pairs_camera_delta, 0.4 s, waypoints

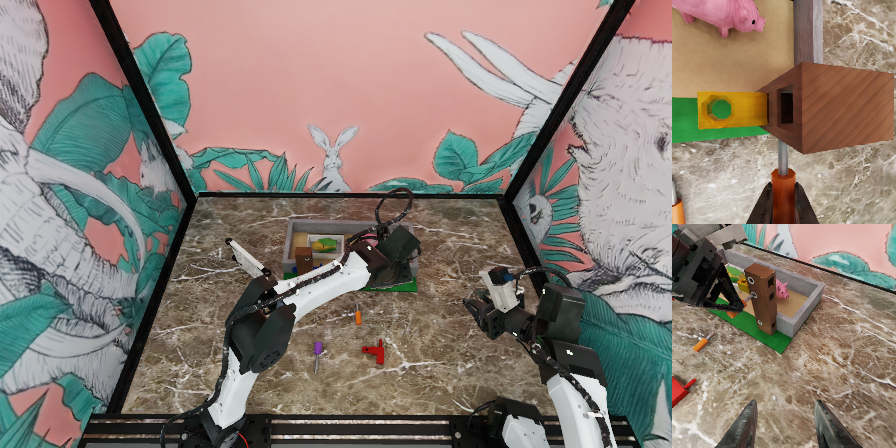R 316 171 757, -45 -25 86, 86 -39 33, 42. L 157 133 869, 36 23 90, 92 -22 -32, 15. Camera 884, 1 -64 -77

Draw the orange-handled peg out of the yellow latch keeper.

R: rotation rx=+0.0 ry=+0.1 rz=+0.0 grip=+1 | L: position x=+1 y=+6 z=-4 rotation rx=-0.7 ry=-0.3 rz=+0.1 grip=-15
